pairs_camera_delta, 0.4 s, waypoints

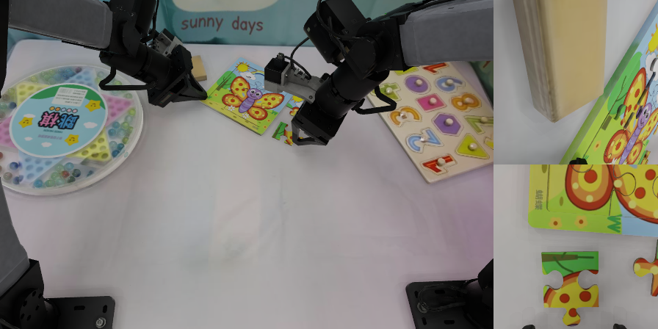R 102 -64 620, -31 36 88, 49 -73 47, 50. L -89 -138 676, 63 23 74, 73 -48 -48, 0. Camera 533, 3 -51 -86

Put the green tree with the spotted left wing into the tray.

R: position x=-9 y=-1 z=+5 rotation rx=+2.5 ry=-2.7 rz=-0.2 grip=+1 | L: position x=-3 y=+3 z=+2 rotation rx=-1.0 ry=-1.5 rz=-0.3
